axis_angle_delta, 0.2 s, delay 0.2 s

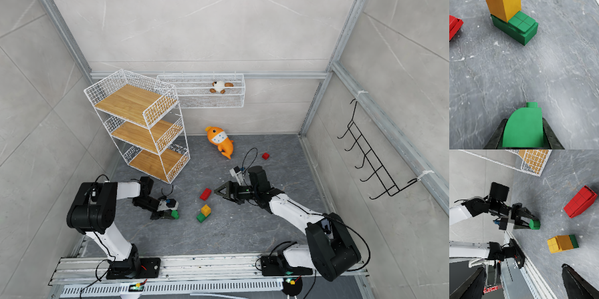R 240 -44 167, 13 92 -38, 17 -39 -90, 78. L 219 182 17, -11 -70 -71, -99 14 2, 31. Camera -135 -50 904, 65 -1 -76, -2 -100 0

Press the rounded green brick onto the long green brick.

right position: 0.1 0.2 -0.3; rotation: -0.18 0.20 0.96 0.7; gripper: 7.7
left position: 2.0 -4.7 7.7; rotation: -0.86 -0.35 0.37 10.7; gripper: 0.0
